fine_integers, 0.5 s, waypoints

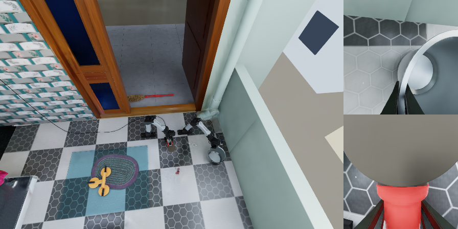R 153 22 44, 35 14 -93, 17 -98 -9, 62. L 308 580 113, 19 42 -89, 98 -3 20, 11. Camera 1100 -102 2051, -57 8 -82, 11 99 3
15340,2238,4390,-29660,-2345,-5509,6182,30839,57983,11294,-20366,-20740,-6619,1104

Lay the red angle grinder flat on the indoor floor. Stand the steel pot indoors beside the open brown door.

15005,2031,8573,-29747,-2251,-5025,2036,30285,57933,15830,-20322,-20824,-6331,0
